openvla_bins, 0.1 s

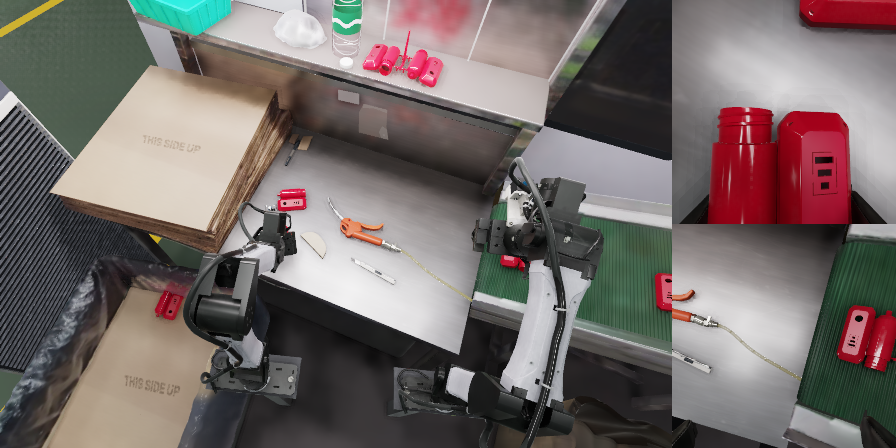R 337 29 737, 5 0 100, 99 11 -4, 91. L -179 54 1066, -9 -8 99, 99 -11 8, 72. Camera 962, 2 -51 -86

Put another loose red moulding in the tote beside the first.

128 128 128 128 128 128 255 128 128 127 128 129 127 167
